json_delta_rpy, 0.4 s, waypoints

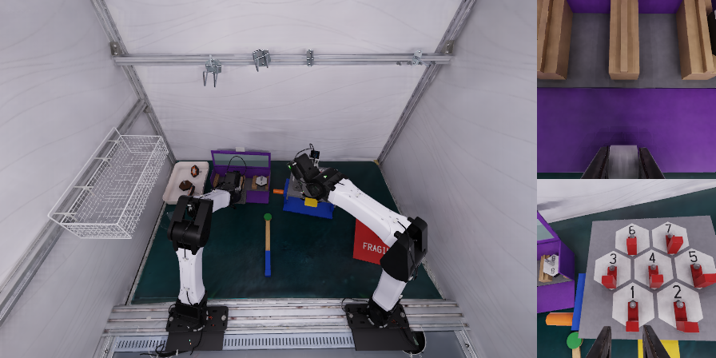R 406 -89 254, 71 -10 -69, -23 -97 -10, 25. L 505 204 36, 60 -6 -80, -8 -100 1, 21. Camera -133 64 887, 66 -1 -75, -2 -100 0

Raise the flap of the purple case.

{"right": {"position": {"x": 0.3, "y": 0.0, "z": 0.3}, "rotation": {"roll": -0.1, "pitch": 0.2, "yaw": 0.2}}, "left": {"position": {"x": 34.0, "y": -2.5, "z": 36.0}, "rotation": {"roll": 0.3, "pitch": 0.1, "yaw": -0.4}, "grip": 0.16}}
